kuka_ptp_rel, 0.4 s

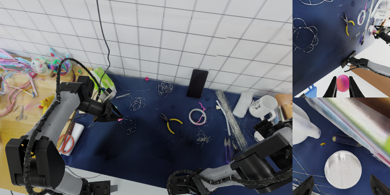R joints -67 104 65 -26 -3 -4, 172 -609 59, 22 -38 -90, -88 -47 -1, 90. L joints -8 100 77 -74 50 -2, 274 64 166, -17 -75 -63, 3 -65 76, 21. Camera 24 -33 819, 46 -4 -89, -8 -100 0

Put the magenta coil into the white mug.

R: PTP_REL {A1 -0.42, A2 -8.04, A3 -2.51, A4 -6.78, A5 -9.04, A6 -3.37}
R: GRIP(90.4)
L: PTP_REL {A1 -8.81, A2 2.82, A3 3.54, A4 4.29, A5 4.36, A6 -15.42}
L: GRIP(17.1)
